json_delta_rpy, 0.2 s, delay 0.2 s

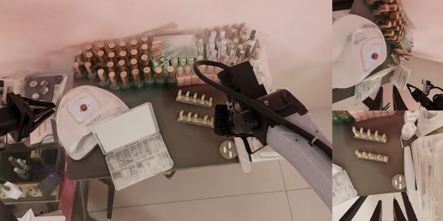R 332 -137 149, 36 2 -93, -13 -99 -7, 14. L 400 282 166, 49 -69 -53, 32 -42 85, 12. Camera 42 36 823, 45 -4 -89, -9 -100 0

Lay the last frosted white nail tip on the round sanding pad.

{"right": {"position": {"x": 0.1, "y": 0.0, "z": -0.4}, "grip": 0.16}}
